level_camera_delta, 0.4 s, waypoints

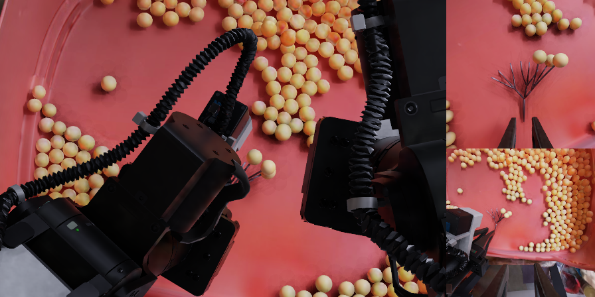R 85 606 168, -12 95 29, 98 17 -14, 27. L -33 753 180, 26 89 36, 86 -4 -52, 17. Camera 792, -1 95 30, 100 1 0

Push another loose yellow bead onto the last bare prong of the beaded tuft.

R500500500500500500501 L497467495501500499501
